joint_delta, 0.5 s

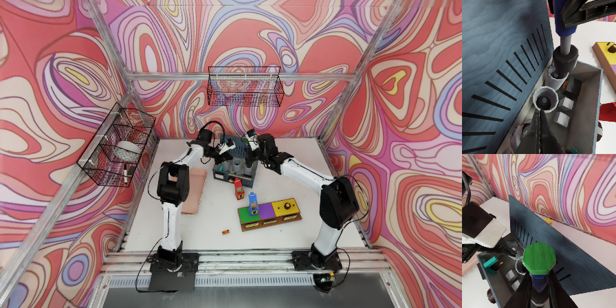R joints 31 105 82 -9 0 0, 468 -28 208, 73 43 -52, 50 -86 -1, 20. L joints -14 126 102 -35 48 52, 476 61 128, 16 -80 -58, -98 -19 0, 0. Camera -121 64 886, 64 -1 -77, -1 -100 0

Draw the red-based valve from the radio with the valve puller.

R500520466554502497484 L500496497504500500500
